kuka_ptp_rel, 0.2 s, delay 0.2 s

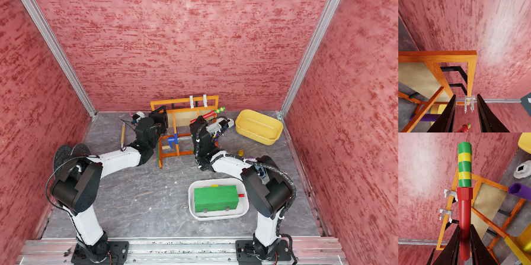R joints 37 104 64 31 38 77, 474 -76 233, 99 -2 -12, -12 -33 -93, 17. L joints -28 105 64 40 -16 -90, 506 87 256, 98 -21 -2, 2 -1 100, 35. Camera -131 -60 883, 63 -1 -77, -1 -100 0

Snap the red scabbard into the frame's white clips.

R: PTP_REL {A1 -0.35, A2 1.71, A3 2.48, A4 -0.74, A5 -0.17, A6 0.07}
R: GRIP(2.9)
L: PTP_REL {A1 -0.05, A2 0.13, A3 0.33, A4 0.12, A5 -0.57, A6 -0.05}
L: GRIP(34.5)
